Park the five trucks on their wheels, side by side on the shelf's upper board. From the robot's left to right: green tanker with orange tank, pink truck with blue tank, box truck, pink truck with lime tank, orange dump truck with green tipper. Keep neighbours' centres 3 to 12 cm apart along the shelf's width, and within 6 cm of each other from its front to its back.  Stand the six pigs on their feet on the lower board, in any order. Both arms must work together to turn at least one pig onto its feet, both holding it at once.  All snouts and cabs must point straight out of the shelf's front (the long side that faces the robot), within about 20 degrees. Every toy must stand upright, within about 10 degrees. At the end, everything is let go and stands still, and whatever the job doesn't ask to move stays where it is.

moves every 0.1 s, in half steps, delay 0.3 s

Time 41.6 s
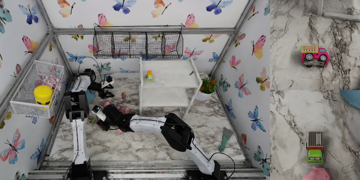C550 R445695359426556537545499590046 L463697414580559513516499401068

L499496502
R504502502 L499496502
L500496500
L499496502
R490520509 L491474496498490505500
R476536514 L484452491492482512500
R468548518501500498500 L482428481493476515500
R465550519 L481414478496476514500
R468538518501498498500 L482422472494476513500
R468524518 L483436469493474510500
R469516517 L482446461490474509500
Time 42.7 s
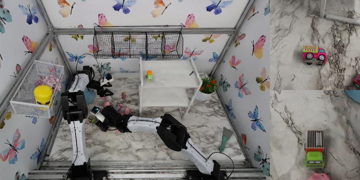C550 R442702361427557537545499590046 L461688412575563518524499403068

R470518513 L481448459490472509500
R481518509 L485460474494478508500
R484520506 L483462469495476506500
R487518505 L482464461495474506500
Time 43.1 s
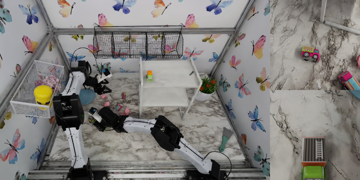C550 R437707364426556538545499589046 L459673405569567526535500406068

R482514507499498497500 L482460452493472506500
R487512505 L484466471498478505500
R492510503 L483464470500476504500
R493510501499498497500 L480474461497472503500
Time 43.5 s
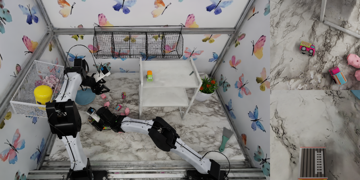C550 R434709366426555538545499589046 L457664398563570532546500411068

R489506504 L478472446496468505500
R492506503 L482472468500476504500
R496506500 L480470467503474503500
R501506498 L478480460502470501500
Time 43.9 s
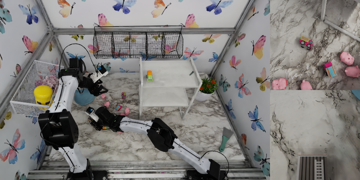C550 R431710367426555538545499589046 L456656388557572540557501418068

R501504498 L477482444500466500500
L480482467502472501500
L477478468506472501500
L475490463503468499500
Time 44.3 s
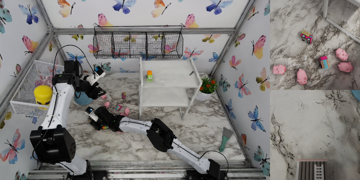C550 R431710367426555538545499589046 L454650380551572547566503425068

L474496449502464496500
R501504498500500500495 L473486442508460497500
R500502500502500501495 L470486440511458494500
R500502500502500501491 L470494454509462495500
